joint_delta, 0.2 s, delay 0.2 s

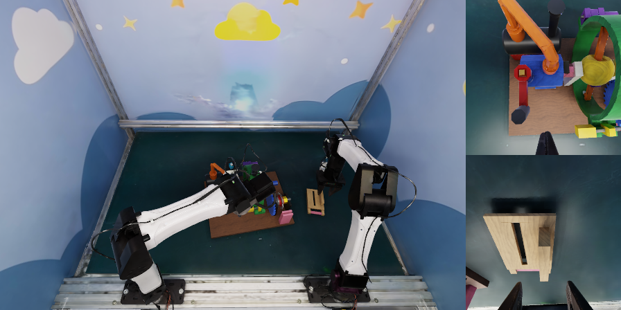R joints -5 122 98 -82 -1 3, 340 -335 69, -27 4 -96, -15 -99 0, 41. L joints -60 95 88 -70 -31 -66, 247 48 200, 56 9 -82, 16 -99 0, 0. Camera -132 60 879, 64 -2 -77, -1 -100 2

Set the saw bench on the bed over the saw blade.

R500498446559499500499
